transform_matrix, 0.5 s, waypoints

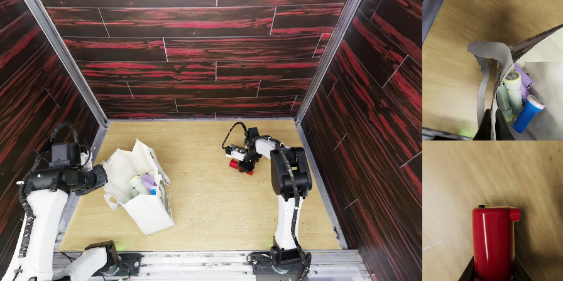R 406 -212 17, 11 24 -96, 89 -46 -1, 35. L 233 324 234, 48 -3 -88, 36 -90 23, 4. Camera -119 -59 886, 63 0 -78, -1 -100 -1
right matrix: 0.446 0.888 0.115 0.406 0.856 -0.461 0.236 -0.212 0.263 -0.007 -0.965 0.017; gripper: 0.035
left matrix: 0.801 0.360 0.478 0.233 0.426 -0.904 -0.033 0.324 0.420 0.230 -0.878 0.234; gripper: 0.004

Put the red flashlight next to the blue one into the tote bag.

right matrix: 0.586 0.799 0.137 0.379 0.761 -0.600 0.247 -0.184 0.280 -0.041 -0.959 0.127; gripper: 0.000
left matrix: 0.801 0.359 0.479 0.233 0.426 -0.904 -0.034 0.324 0.421 0.231 -0.877 0.234; gripper: 0.000
